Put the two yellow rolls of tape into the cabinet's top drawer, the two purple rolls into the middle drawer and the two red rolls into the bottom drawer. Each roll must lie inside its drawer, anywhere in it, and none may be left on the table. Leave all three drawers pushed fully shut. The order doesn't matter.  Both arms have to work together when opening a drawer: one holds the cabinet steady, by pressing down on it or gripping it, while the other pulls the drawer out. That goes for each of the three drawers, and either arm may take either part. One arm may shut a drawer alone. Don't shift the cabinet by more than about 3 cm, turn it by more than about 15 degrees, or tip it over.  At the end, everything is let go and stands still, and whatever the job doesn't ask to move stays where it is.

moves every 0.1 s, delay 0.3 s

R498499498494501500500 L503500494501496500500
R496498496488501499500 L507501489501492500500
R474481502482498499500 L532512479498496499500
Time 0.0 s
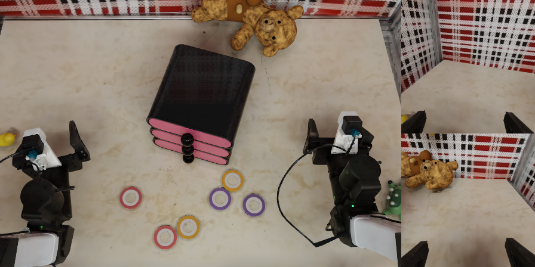C568 R581694336505523597600494496087 L423686331478505597597497522087

R454466510479495499500 L551520472495500498500
R437464518475488500485 L567531470488509499500
R435474518470484500485 L569536472483514500500
R439485512464482498464 L569539470477520502500
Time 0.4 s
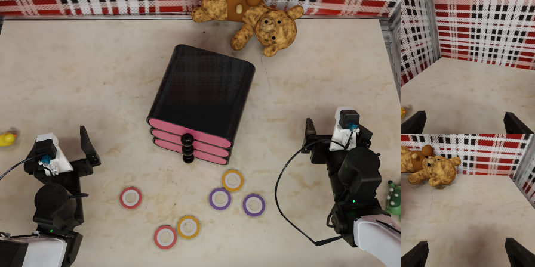C568 R576688337503530595600493499087 L432689327479507598598498521087

R437488507461480496471 L572538467474526503500
R430491499462479494460 L576534465471531505495
R425495494464479493472 L579537461468537507495
R425508489466480491469 L578533459467539511495
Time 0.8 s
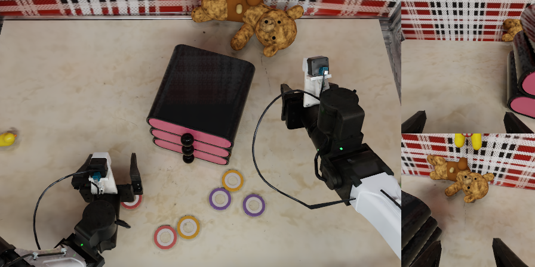C568 R554669348487547587598495518051 L459698317502523597600500497087

R428517489467481490482 L577527457469541513500
R441522503478486492500 L574521455471540516500
R453520519489491496500 L571520454472540520500
R476517513494495497500 L563515468482530517500
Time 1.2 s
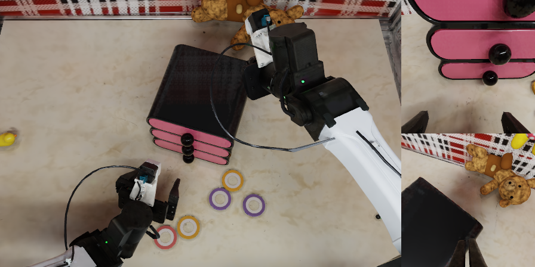C568 R527660354472568567592498540002 L485704307535547581592500461081

R490509505497497498500 L556506483492520511500
R497501496498498499500 L532504492497510507500
R497496496 L515502496499505504500
R497495497 L503501498499502503500
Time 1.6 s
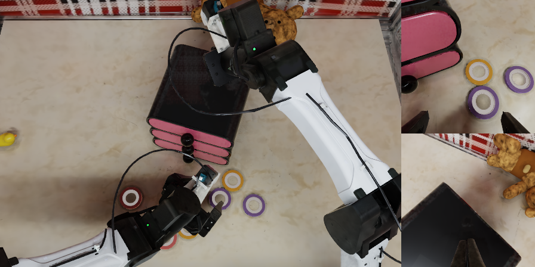C568 R513667360470578556588500548000 L513706298552568551571499429080

R496495497
R496495498 L502499500
R497495499 L503497500
R498497499 L503497501
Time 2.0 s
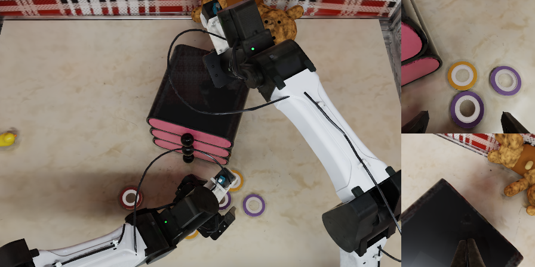C568 R513667360470578555588500548000 L516707297552570549569500427080

L502499500
hold
hold
hold
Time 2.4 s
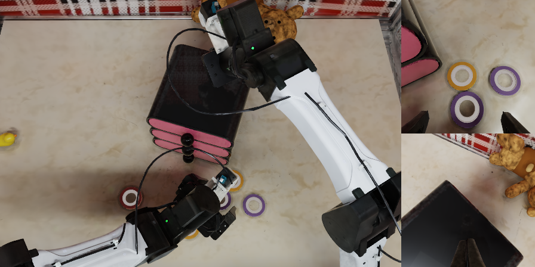C568 R512666359469578555587500549000 L516707297552570548568500427080

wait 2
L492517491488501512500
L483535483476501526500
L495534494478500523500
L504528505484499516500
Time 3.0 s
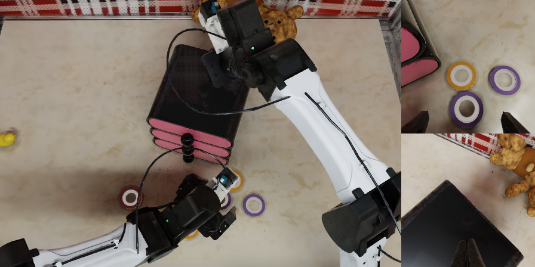C568 R512666359469578555587500549000 L516707297551572548568501426080

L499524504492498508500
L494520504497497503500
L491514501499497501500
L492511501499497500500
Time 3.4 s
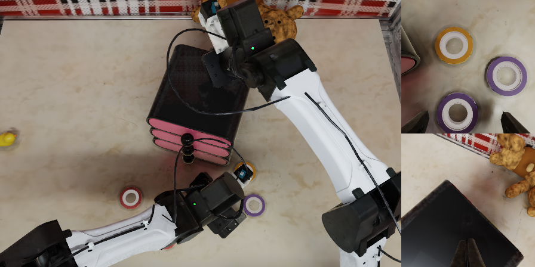C568 R512666359469578555587500549000 L520716297538587533565500424080

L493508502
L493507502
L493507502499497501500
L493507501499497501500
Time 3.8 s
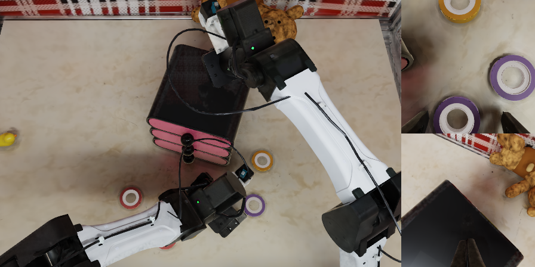C568 R512666359469578555587500549000 L520717296537587533565501424080

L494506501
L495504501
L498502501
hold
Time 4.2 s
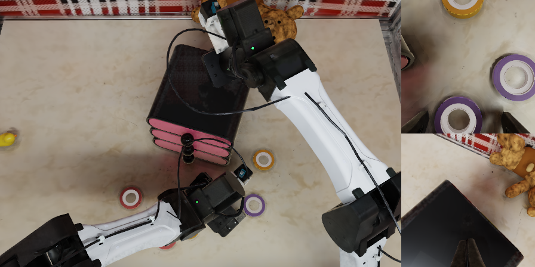C568 R512666359469578555587500549000 L519718296537587533566500425080

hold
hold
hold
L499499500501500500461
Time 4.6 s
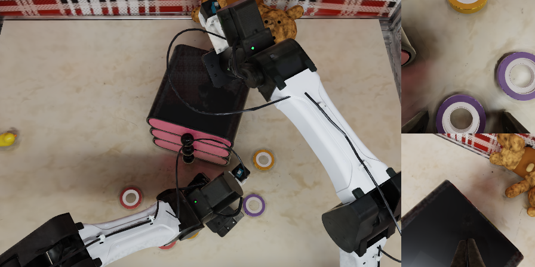C568 R512666359469578555587500549000 L518719297536587533567500426080

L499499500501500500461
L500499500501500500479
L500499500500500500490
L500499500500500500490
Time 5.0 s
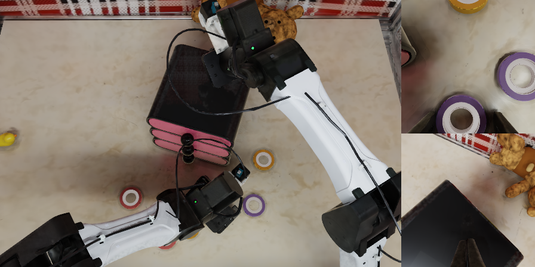C568 R512666359469578555587500549000 L518719297536587533567500426057

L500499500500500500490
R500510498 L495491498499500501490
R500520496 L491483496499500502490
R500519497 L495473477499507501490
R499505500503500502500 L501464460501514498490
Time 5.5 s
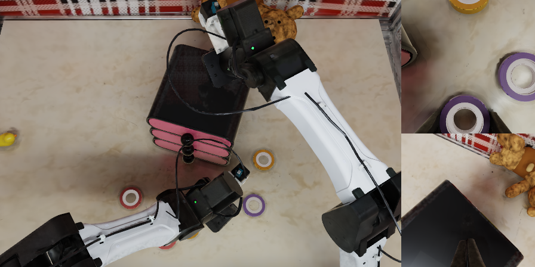C568 R512666359469578555587500549000 L518719297536587533567500426051

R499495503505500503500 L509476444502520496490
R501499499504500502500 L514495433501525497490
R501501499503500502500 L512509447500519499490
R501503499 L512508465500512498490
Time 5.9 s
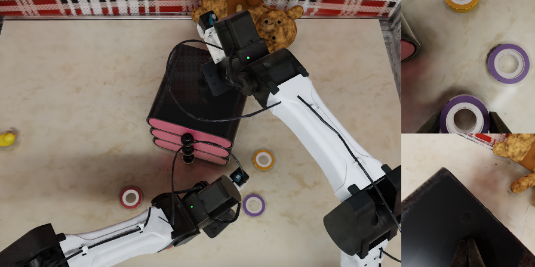C568 R512674358470579553587500550000 L517713291538587532564501423051

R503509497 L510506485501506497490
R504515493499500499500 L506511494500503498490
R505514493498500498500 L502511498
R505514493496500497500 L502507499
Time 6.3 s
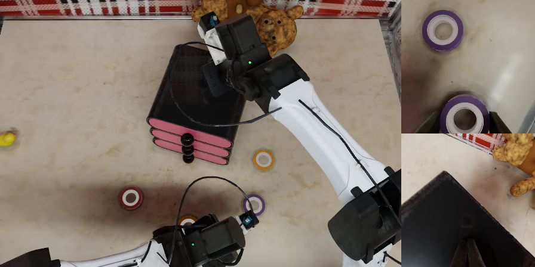C568 R512674359468577556587500550000 L519716273542588524548501412051

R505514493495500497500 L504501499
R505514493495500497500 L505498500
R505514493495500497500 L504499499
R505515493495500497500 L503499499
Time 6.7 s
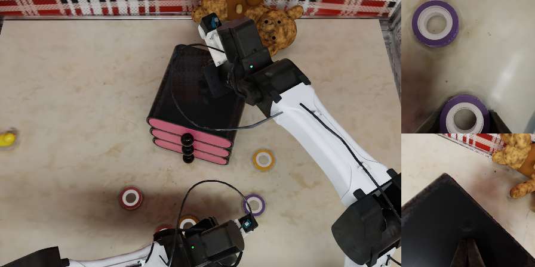C568 R512674359467575558587500550000 L519719273542588523547501412051

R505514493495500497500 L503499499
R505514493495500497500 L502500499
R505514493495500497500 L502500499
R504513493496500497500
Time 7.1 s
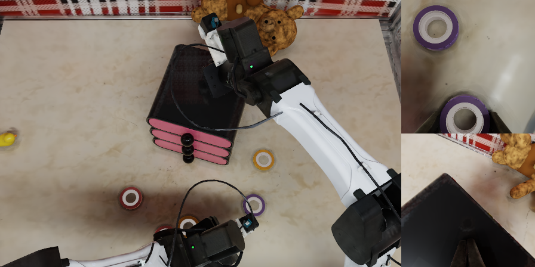C568 R512674359467575558587500550000 L519719273543587524547501412051

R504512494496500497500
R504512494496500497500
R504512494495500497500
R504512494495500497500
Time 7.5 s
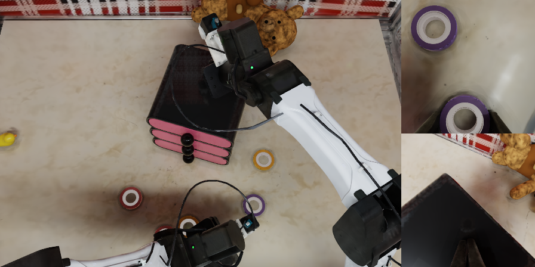C568 R512674359467574558587500550000 L520719273543587523547500412051

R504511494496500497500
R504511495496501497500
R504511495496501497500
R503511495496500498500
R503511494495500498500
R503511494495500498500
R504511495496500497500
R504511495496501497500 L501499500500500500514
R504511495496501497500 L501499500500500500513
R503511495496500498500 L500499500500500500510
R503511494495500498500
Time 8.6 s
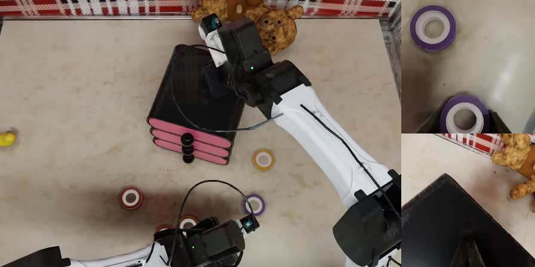C568 R512674359467574558587500550000 L520719273543587523546500411054

R503511494495500498500
R503511495496500498500
R504513494496500497500 L494489498500499502500
R505515493496501497500 L489478496500498503500
R504516493496501497500 L484448517507486491500
R504515494495500497500 L481421539515475478500
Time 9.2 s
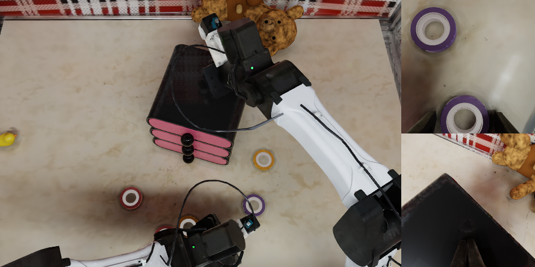C568 R512674359467574558587500550000 L520719273543587523546500411063

R503515494495500497500 L471415563523465470493
R503515494495500497500 L460426579527458468493
R503515495495500497500 L453443583530457472495
R503515494495500497500 L453448582532457474500
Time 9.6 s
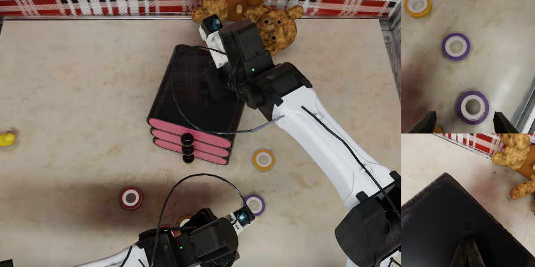C568 R512674359466573559587500550000 L517702278551579535556501417062

R503515494495500497500 L461451574530465479500
R503515494495500497500 L467452568527473482500
R503515495495500497500 L484468552518484487500
R503515494495500497500 L497489538510494493500
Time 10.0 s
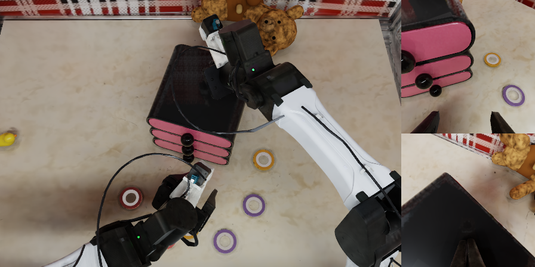C568 R512674359466573559587500550000 L504687302545552572584503446057

R503515494495500497500 L504505524503498498500
R503515495495500497500 L504508518501499500500
R503515495495500497500 L503500512
R503515495495500497500 L502494507502499498500
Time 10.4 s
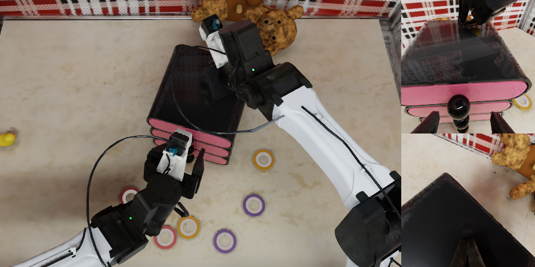C568 R512674359466573559587500550000 L499681318536536586592501461057

R503515495495500497500 L501491505503500497500
R504515495495500497500 L501490504503500497500
R503515495495501497500 L500492503502500498500
R504515495495501497500 L500493503502499498500
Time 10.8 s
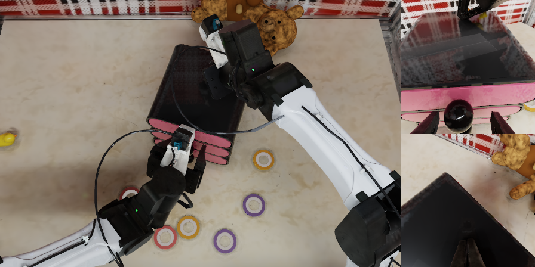C568 R512674359466573559587500550000 L500685321535538586592502462057

R504515495495500497500 L500494503
R503515494495500497500 L500494502
R503515494495500497500 L499496502
R504515495495500497500 L499497501
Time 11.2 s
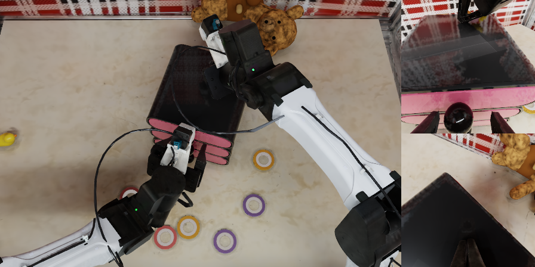C568 R512674359466573559587500550000 L500684322535537586592502462057

R503515495495500497500 L499498501
R503515495495500497500
R504515495495501497500
R504515495495501497500
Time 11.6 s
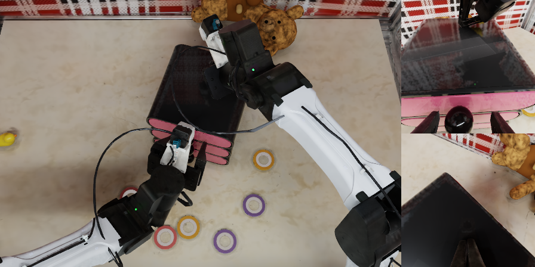C568 R512674359466573559587500550000 L500683322535535587593501462057

R503515495495500497500 L499500500500500500463
R503515495495500497500 L499499500500500500463
R503515495495500497500 L499500500500500500480
R503515495495500497500 L502500498500501499491
R503515495495500497500 L502500498500501499491
R503515495495500497500 L502500498500501500491
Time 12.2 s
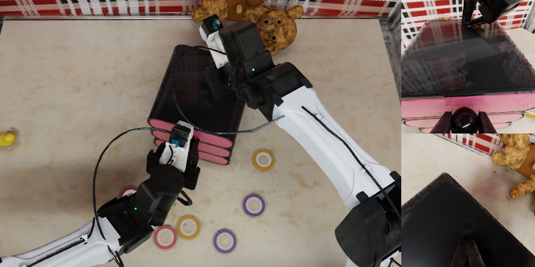C568 R512674358467574559587500550000 L499682323534535587593501463029

R503515495495500497500 L496501492500500500490
R503515495495500497500 L491502485500498500490
R503515495495500497500 L478503464500496501490
R503515495495500497500 L467505446499494502490
R503515496495500497500 L463506441499493503490
R503515496495500497500 L464506448499492504490
R503515496495500497500 L478502463500495502490
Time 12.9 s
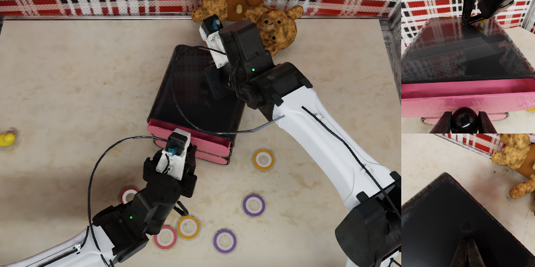C568 R512674358467574559587500550000 L497682316535535587593501463029

R503515496495501497500 L489499472501499499490
R503515496495501497500 L493499485
R503515496495500497500 L496499493
R503515496495500498500 L497499498
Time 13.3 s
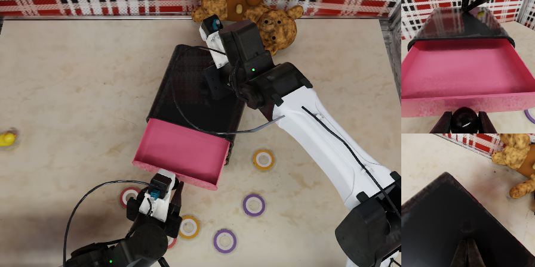C568 R512674358467574559587500550000 L490682298535536586592501462029

R503515496495500498500 L498498499
R503515496495501497500 L498498499
R503515496495500497500 L498499499
R503515496495500497500 L498499499
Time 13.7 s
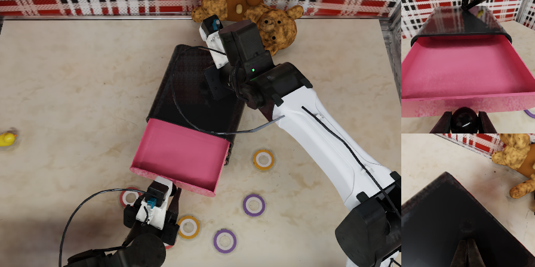C568 R512674358467574559587500550000 L490683296535536586592501462029

R503515496495500498500 L498499500
R503515496495500497500 L499499501
R503515496495501497500 L499499501
R503515496495501497500 L499499501
R503515496495500497500 L499499501
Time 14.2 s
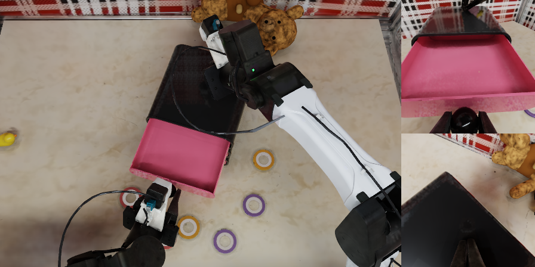C568 R512674358467574559587500550000 L490683295535536587592501462029

R503515496495500498500 L499499501
R503515496495500498500 L499499501500499500517
R503515496495501497500 L499499501500499500517
R503515496495500497500 L499500501500499500513
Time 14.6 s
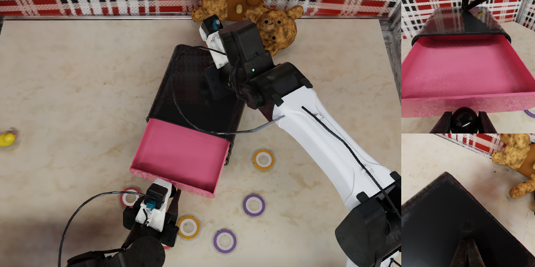C568 R512674358467574559587500550000 L490683295535535587592501462029

R503515496495500497500 L500504499498501502500
R503515496495500498500 L501506498497502503500
R503515496495501497500 L501507498497502503500
R503515496495501497500 L492504489497500504500
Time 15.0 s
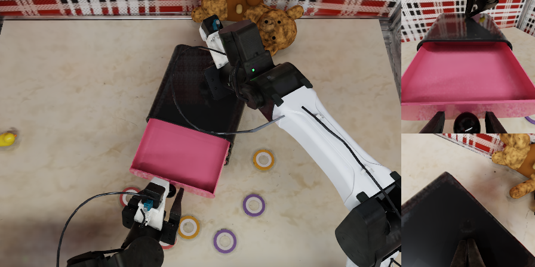C568 R512674358467574559587500550000 L489680296534532588593500464045

R503515496495500497500 L484500481498498505500
R503515496495500498500 L495507470496510503507
R503515496495500498500 L506519465493521502507
R503515496495501497500 L524542461490541505523
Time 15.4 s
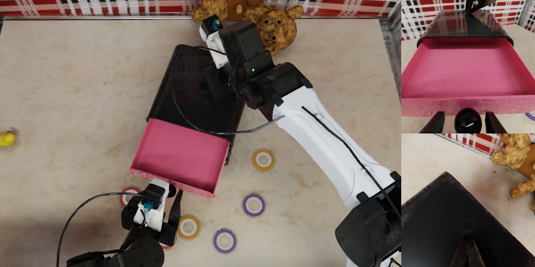C568 R512674358467574559587500550000 L489681294534534588593501463045

R503515496495501497500 L540558455488558509519
R503515496495500497500 L543560464491563511519
R503515496495500498500 L544552471494562509510
R503515496495500498500 L533547480497550508506
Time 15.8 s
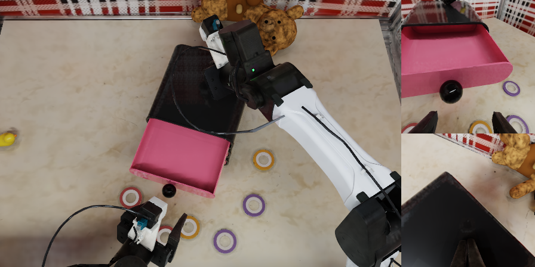C568 R512674358467574559587500550000 L490686285552539575583497444065

R503515496495501497500 L522541487500539506500
R503515496495500497500 L516523496504524500500
R503515496495500497500 L513513504506512498500
R503515496495500498500 L510509503505507497500
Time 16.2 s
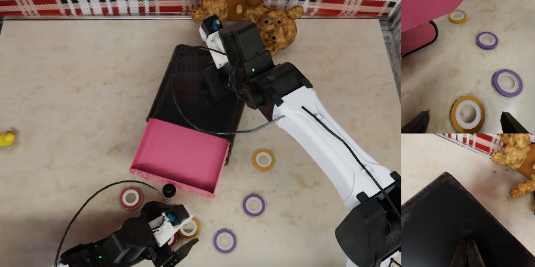C568 R512674358467574559587500550000 L497709281570560539550497414079

R503515496495501497500 L505512501503504499500
R503515496495500497500 L502509498501503499500
R503515496495500497500 L500505497501503499500
R503515496495500498500 L500501497501503499500
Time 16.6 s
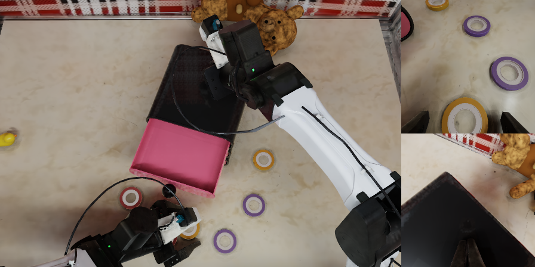C568 R512674358467574559587500550000 L500717281572562531540499408080

R503515496495501497500 L500502497
R503515496495501497500 L499503496
R503515496495501497500 L499503497
R503515496495500498500 L499503497
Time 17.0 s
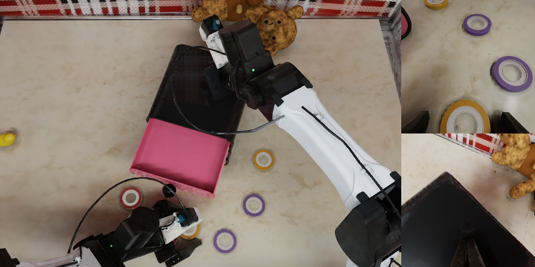C568 R512674358467574559587500550000 L500718282573561531540500408080

R503515496495500498500 L499503497
R503515496495500498500 L500502498
R503515496495501497500
R503515496495500497500
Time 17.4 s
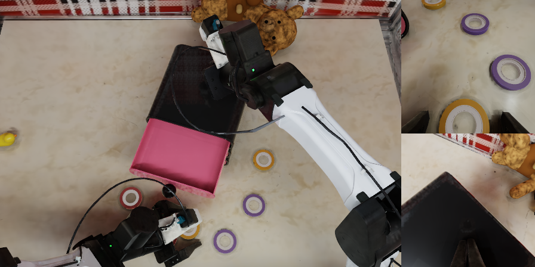C568 R512674358467574559587500550000 L500718281573561530538500408080

R503515496495500497500
R503515496495500498500
R503515496495501497500 L499500500500499500461
R503515496495501497500 L499500500500499500461
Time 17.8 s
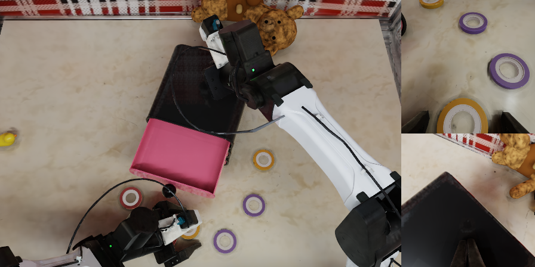C568 R512674358467574559587500550000 L500719281574561529537500407080

R503515496495501497500 L499500500500499500479
R503515496495500498500 L499500500500499500490
R502515496495500498500 L500500500500499500490
R503515496495500498500 L500501500500499500490
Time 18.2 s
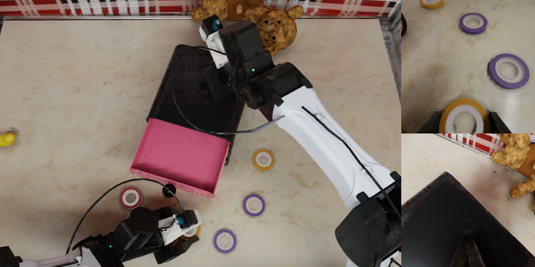C568 R512674358467574559587500550000 L500718281574561529537500407051

R503515496495501497500 L491497495497499505490
R503515496495500497500 L483493490493499509490
R503515496495501497500 L475471481493495512490
R503515496495500498500 L471452476493493513490
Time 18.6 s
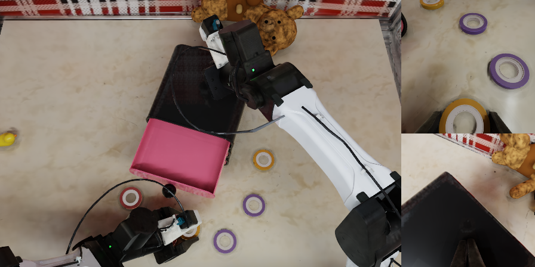C568 R512674358467574559587500550000 L500718281574561530537500407051

R503515496495500498500 L469437475495489512490
R503515496495500497500 L464437476494487513490
R503515496495500497500 L459443486491486514490
R503515496495501497500 L456443498491486514490
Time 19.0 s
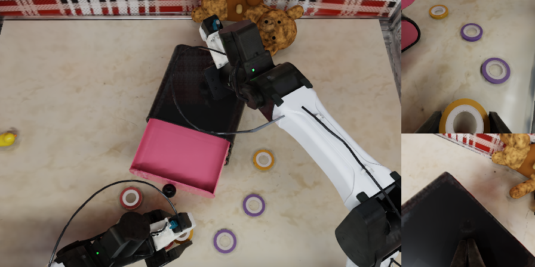C568 R512674358467574559587500550000 L496703277572562532540501408051

R503515496495501497500 L462444530492477512490
R503515496495500498500 L468445555493469510490
R503515496495500498500 L476458575492458511490
R503515496495500498500 L482471583490450512490
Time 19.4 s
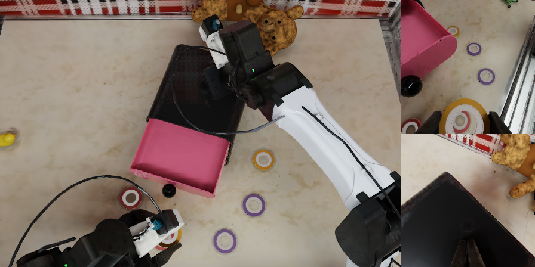C568 R512674358467574559587500550000 L489677275566565539550501413051

R503515496495500497500 L491490578490449508490
R503515496495500497500 L496503574491448504490
R503515496495500497500 L498524555491454501490
R503515496495501497500 L500540541491460499490
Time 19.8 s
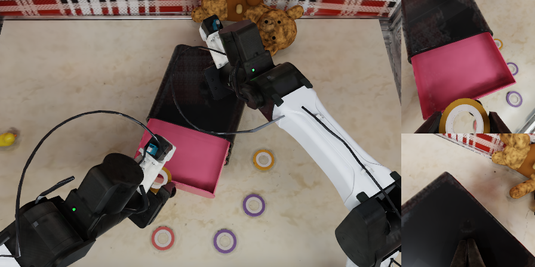C568 R512674358467574559587500550000 L487663303535576555584502445051

R503515496495501497500 L501538524495477499490
R503515496495501498500 L505526517500491497490
R503515496495500498500 L501516511502497498490
R503515496495500498500 L496516507500498501490
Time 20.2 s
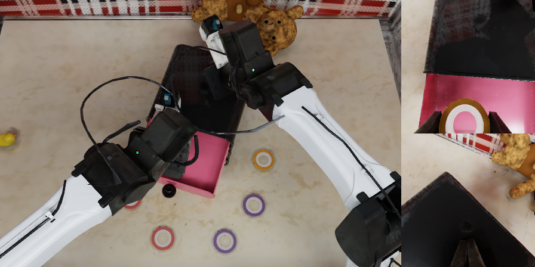C568 R512674358467574559587500550000 L489675317512583555597501477051

R503515496495501497500 L496510504
R503515496495501497500 L497506503
R503515496495500497500 L498503502
R503515496495500498500 L498502502
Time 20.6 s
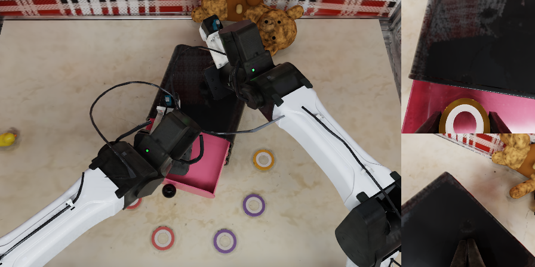C568 R512674358467574559587500550000 L489681319510583555598500482051

R503515496495500498500 L497502502
R503515496495500497500 L497502502
R503515496495501497500 L497502501
R503515496495501497500 L498501501
R503515496495500498500
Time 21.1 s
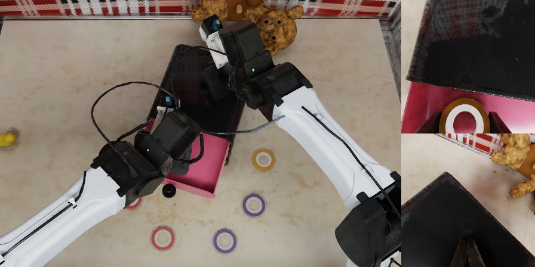C568 R512674358467574559587500550000 L489682320510583555598500482051

R503515496495500498500
R503515496495500498500
R503515496495501497500
R503515496495500497500
R503515496495500497500 L499499500500500500514
R503515496495500498500 L499499500500500500509
R503515496495501498500 L499499500500500500506
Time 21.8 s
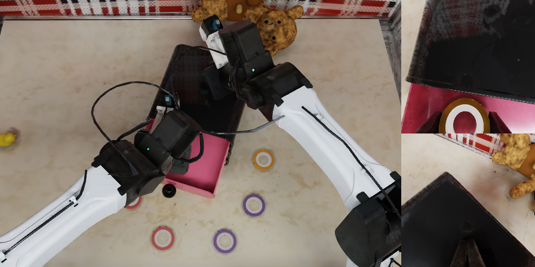C568 R512674358467574559587500550000 L489683320509583554598500482051

R503515496495501497500
R503515496495500497500
R503515496495500497500
R503515496495500498500
